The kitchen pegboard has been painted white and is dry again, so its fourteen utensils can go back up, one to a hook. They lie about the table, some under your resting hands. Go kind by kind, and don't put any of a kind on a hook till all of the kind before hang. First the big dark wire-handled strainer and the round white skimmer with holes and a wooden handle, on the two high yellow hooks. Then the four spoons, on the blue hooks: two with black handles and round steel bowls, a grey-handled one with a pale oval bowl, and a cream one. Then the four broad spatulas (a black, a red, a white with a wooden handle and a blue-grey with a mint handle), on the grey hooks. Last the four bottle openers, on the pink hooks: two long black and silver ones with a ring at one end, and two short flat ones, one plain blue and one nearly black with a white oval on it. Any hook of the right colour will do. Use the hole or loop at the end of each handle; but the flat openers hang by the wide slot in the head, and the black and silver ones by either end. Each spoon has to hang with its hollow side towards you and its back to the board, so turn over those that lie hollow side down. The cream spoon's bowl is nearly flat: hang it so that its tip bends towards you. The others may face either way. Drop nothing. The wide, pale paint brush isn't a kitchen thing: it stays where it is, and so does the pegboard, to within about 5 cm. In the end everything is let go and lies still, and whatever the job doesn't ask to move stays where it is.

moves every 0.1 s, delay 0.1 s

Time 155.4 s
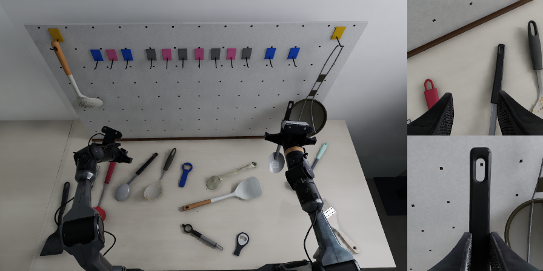C557 R572691393504519598600506495017 L422748389520584551591503459038

R469454545516489495490 L517568492473511512500
R474470543511491496490 L513559493477509511500
R478481540508493496490 L510551493480507510500
R484491530504495497490 L506537494486505507500
R488497523502497499490 L504527496490503505500
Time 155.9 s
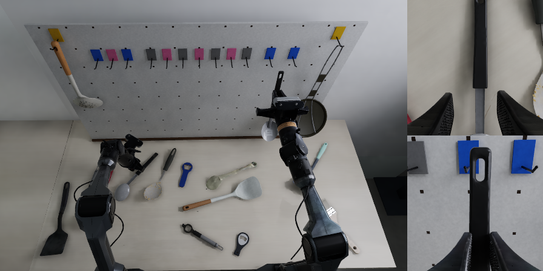C557 R563675410494500600600500506017 L429774388512597519585500447038

R491500515 L502515496494502503500
R493500510 L500507496496501502500
R494501506 L500503496497500501500
R494500504 L500502496
R494500503 L500503496
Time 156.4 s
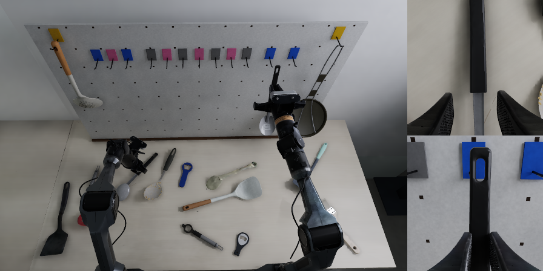C557 R562674415493499600600500507017 L429778388509598515584501445038

R495501502 L500503496
R495502502 L500503496
R495501502 L500502498
R495501502
R496500501
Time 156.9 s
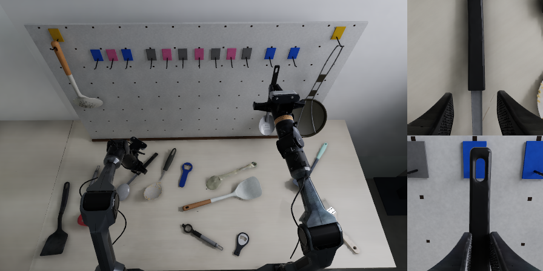C557 R561675415492500600600500508017 L429779387509599513584500445038

R498498500
R499498499
hold
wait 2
R500501502 L501504500
R499502505500500499490 L501508501
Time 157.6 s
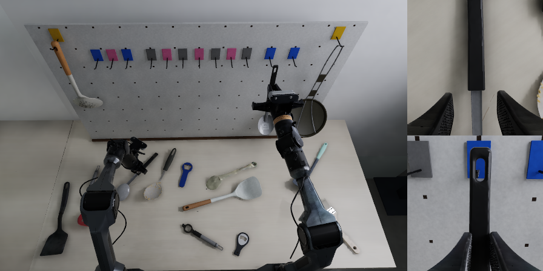C557 R560675415492499600600500508017 L430779387509599513584500445038

R499503508 L503518502
R499504509 L504526503
R498504509 L504530504
R498503509 L503530504
R500502510 L502524504
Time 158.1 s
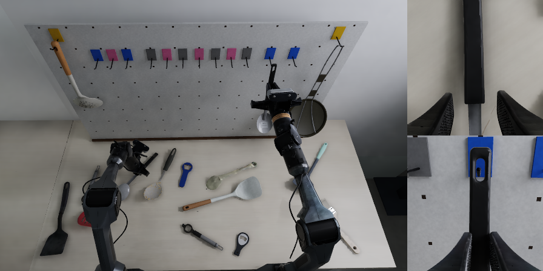C557 R559676418491499600600500509017 L431787388508599511583499445038

R501503510 L502519503
R501503511 L502512502
R502504512 L502508502
R502504514 L502505501
R502504515500501500490 L501503501
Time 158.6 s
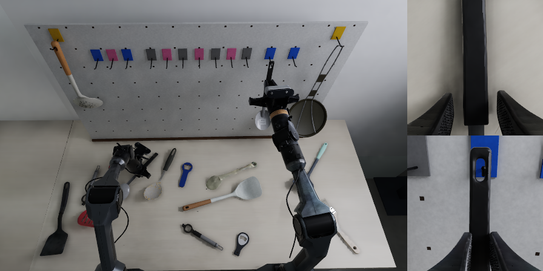C557 R558677423491499600600500509017 L431793388508599511583499445038

R502505511 L501502500501501499462
R503506507 L501502500501501499462
R503505503 L501502500501500499477
R503503501 L501502500501500499485
R503502501 L501497500501500499485
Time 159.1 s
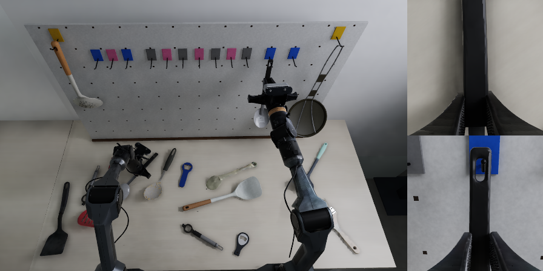C557 R558678426491499600600500509017 L431793389508599511583499444017

R503503501 L501492500500500500485
R504503501 L500493501
R504503501 L500494501
R502503501 L500493501
R502503501 L500493501
R502503501 L500493502
R502503501 L500494502
R502503500 L500494501
R501502500 L500495501
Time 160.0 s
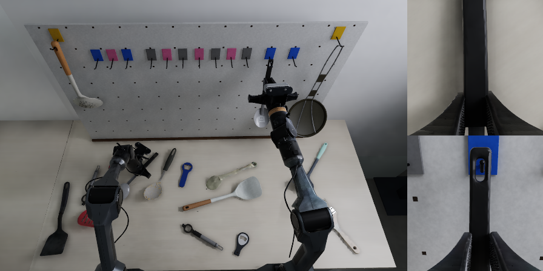C557 R558678426491499600600500509017 L431792389509599511583499444017

L500496501
L500497501
hold
hold
hold
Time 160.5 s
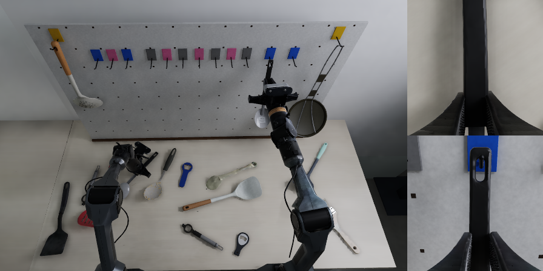C557 R559679426492499600600499508017 L431791389509599512583499445017

hold
hold
R500499500500500501520 L500497500
R500499500500500500520 L500493499
R500499500500500500515 L501483497502498498490
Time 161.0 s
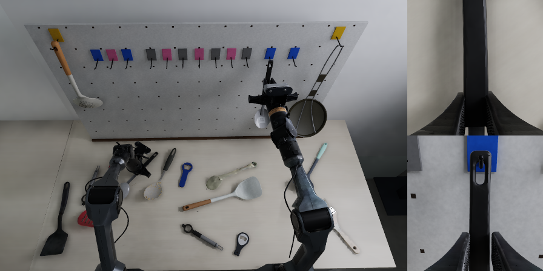C557 R559679426492499600600499508027 L431791389508599512583500444017

L502475496503495496490
R500499496 L504464492504490492490
R501499493 L507457488504486488490
R501500484 L511451482505482483490
R501499475500500501500 L513448480506479480490
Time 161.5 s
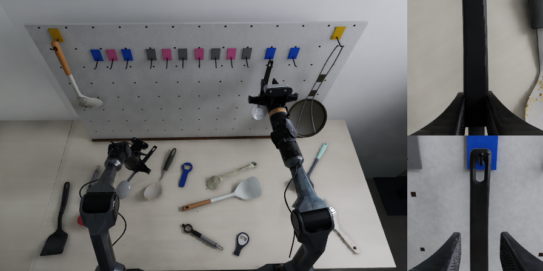C557 R559680425492500600600500508035 L434774386516597520589495454017

R500496462500501507500 L518445478507478478490
R498495454499501512500 L522443477508478477490
R490495448495501521500 L526440475509480475490
R487496445491502527500 L528437475510481474490
R481498445486500533500 L531435476511483473490
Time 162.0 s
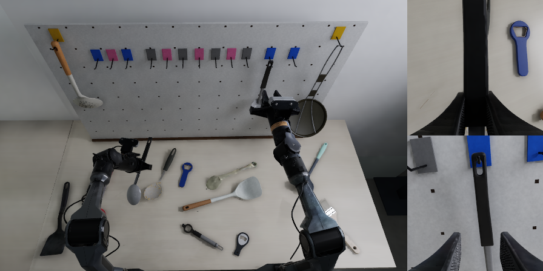C557 R558678409492501600599515508035 L442751376534587537593474475017

R476501445482498536500 L533433476511484473490
R470503447480493533505 L535433475511487472490
R467504449478488530505 L538433474510490472490
R464501452479484526500 L541434473509494471490
R462498454481481524500 L543435473507496470490
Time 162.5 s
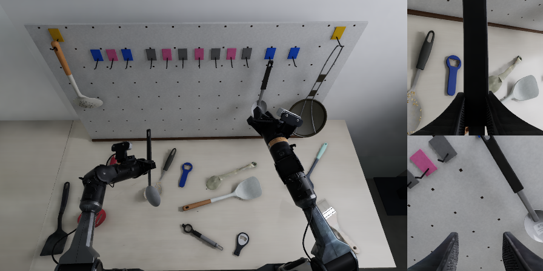C557 R548678388481520596580560503039 L456722365553563557582445485017

R460497456483478522500 L543437474504498469490
R460497459484476520500 L543438475502500468490
R461496462486475519500 L542441478499502468490
R462495464487474518500 L542443479497504468490
R463494467489474519500 L540446482494505469490
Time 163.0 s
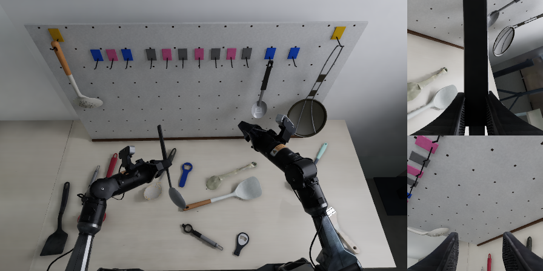C557 R533678373447531579556583505039 L475698353574534559553417481017

R464493469490474519500 L538449484492506469490
R465494473491474520505 L536455489489506471490
R466499477490474521505 L535460493487507473490
R466503483490475521500 L531470498486506477490
R467504487490476521500 L527479503487506481490
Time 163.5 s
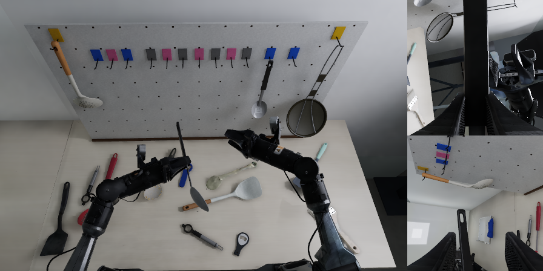C557 R519674363417518553526596508044 L491679345588508547515402488017

R470502490492479519500 L521487507490504487490
R473501492493481516500 L516491508493503491490
R478501493495485511500 L509495509495501495490
R481502493497488507500 L504498508497499497490
R486502493498492504500 L502500508
